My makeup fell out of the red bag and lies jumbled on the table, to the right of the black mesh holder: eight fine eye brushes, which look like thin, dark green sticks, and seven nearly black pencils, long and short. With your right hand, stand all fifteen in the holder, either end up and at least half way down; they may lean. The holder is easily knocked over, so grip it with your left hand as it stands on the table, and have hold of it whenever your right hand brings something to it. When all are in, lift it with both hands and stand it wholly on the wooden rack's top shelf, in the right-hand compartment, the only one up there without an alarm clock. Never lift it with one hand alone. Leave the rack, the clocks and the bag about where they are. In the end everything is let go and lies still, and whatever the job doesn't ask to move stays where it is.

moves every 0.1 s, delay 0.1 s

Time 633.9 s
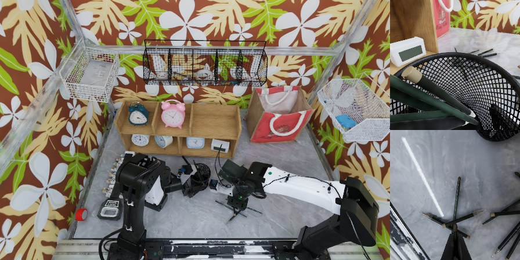C551 R538701324486599504535501594004 L509707353592519535536499407083

R498493501
R499497500
hold
hold
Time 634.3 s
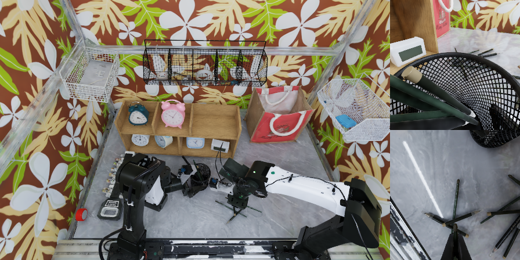C551 R537699324484599505535501594004 L509707353592519535536499407083

hold
R499486500502501504497
R499472501504501508497
R496454503507502515497
R493444505509502520497
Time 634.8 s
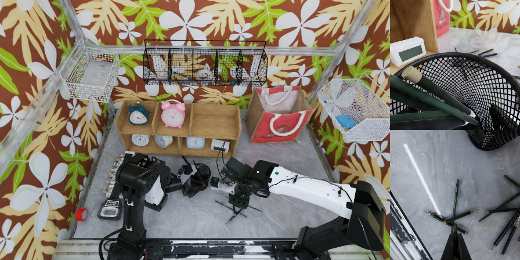C551 R537694324480598508535499594004 L509707353592519535536499407083

R488448509509502522497
R482455513508502522497
R475464518508501523497
R469466523509501525497
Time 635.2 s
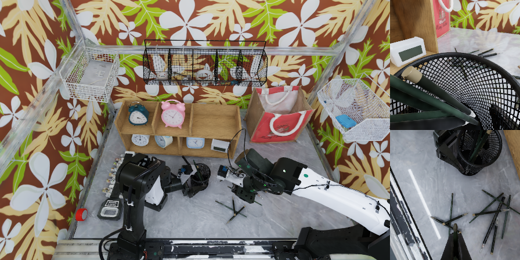C551 R535678327461590520538497592004 L509707353592519535536499407083

R466463526510501527497
R465461527511501528497
R464461526511501529497
R464461526511501529497
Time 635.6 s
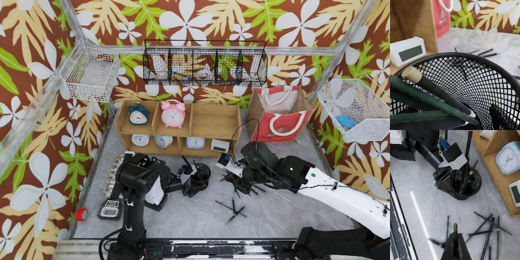C551 R528668335443577529541496591004 L509707353592519535536499407083

R465461526512501530497
R465459527512501530497
R464462528512501530497
R462463529512501530497
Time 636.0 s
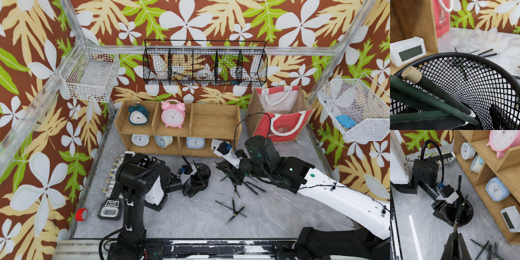C551 R520659342427557538544496590004 L509707353592519535536499407083

R458479530511500528497
R455493530510500525497
R464498523508500520497
R468503519508500518497
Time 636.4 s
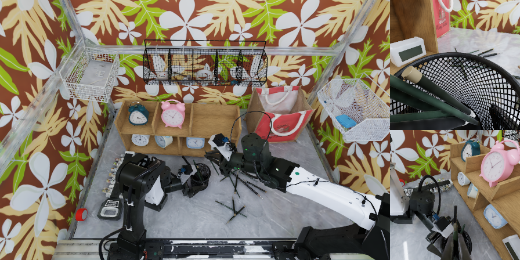C551 R509656351418538544546498589004 L509707353592519535536499407083

R472506517508500518497
R478520512507500515497
R486532505505499512497
R492519500504499510497
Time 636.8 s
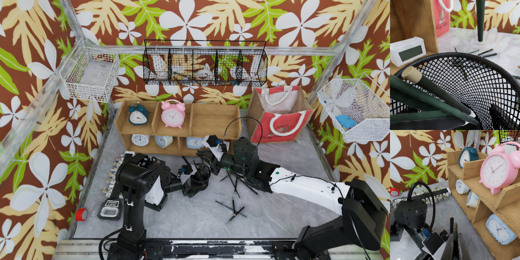C551 R503664356416528546548499588004 L509707353592519535536499407083

R495515498505499509497
R497517497505499509497
R498519496503499507497
R499529496501499505497
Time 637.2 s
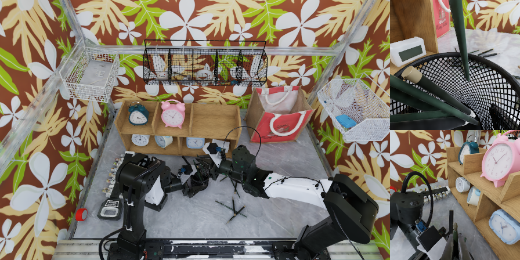C551 R503673356415523547548498588004 L509707353592519535536499407083

R500529496502499506497
R501528496502499506497
R501526496502498505497
R500509497503498506497
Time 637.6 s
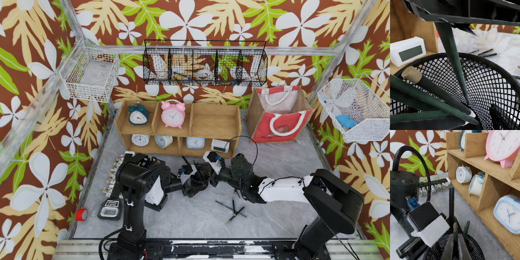C551 R504685355415525547548499588004 L509707353592519535536499407083

R498498497503498506497
R499495497503499505517
R499498497502499504517
R500500497501499503513
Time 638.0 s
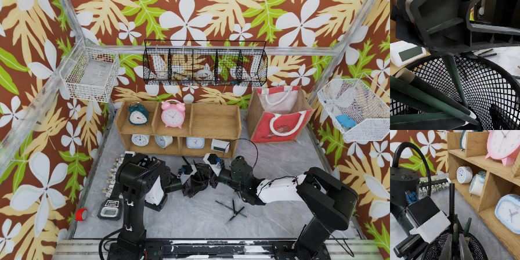C551 R503685355414521547547498588013 L509707353592519535536499407083

R500502497500499503500
R500503498
R500503498
R510496493498500500500
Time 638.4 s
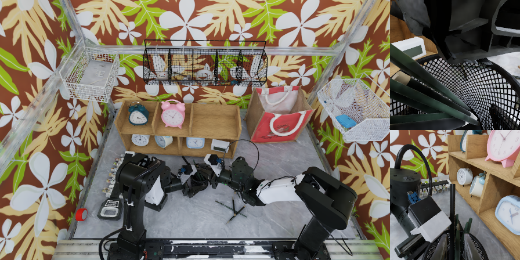C551 R503685354414519546547499588020 L509707353592519535536499407083

R520489488496502499500
R530484484493504496500
R535478483491507495500
R534492486485510491511
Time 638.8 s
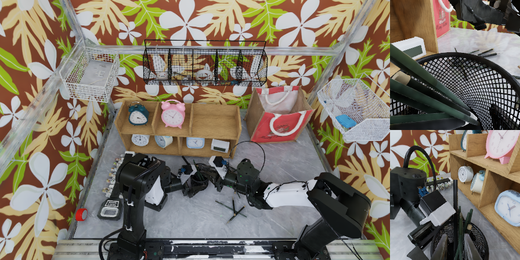C551 R509682350414521546547501588020 L509707353592519535536499407083

R532512488480512487511
R529529491475514483506
R528534492473515481500
R526527491474516482500
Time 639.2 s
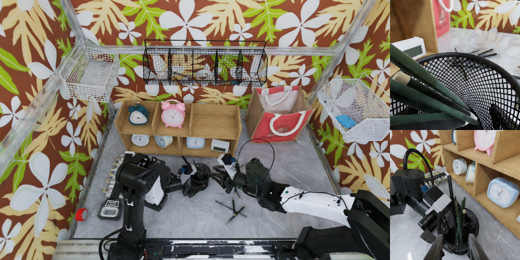C551 R517681346420535549556511582030 L509707353592519535536499407083

R525518490476516483500
R526516490477516484500
R528516489477516483500
R529517488476516483500
